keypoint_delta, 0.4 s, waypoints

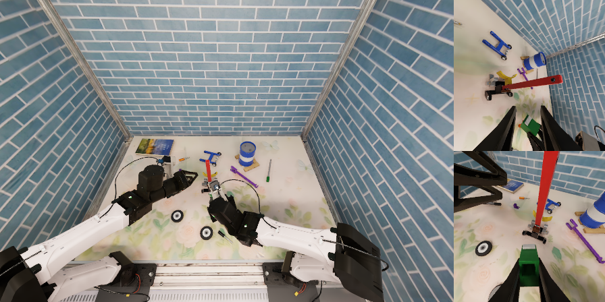R -43 655 295, -40 54 74, 88 0 48, 25. L -133 600 362, 62 44 66, 61 -79 -5, 37. Camera 801, 1 77 64, 100 -1 0

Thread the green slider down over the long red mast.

R481463511520424548478425522 L496474517537460457563487448
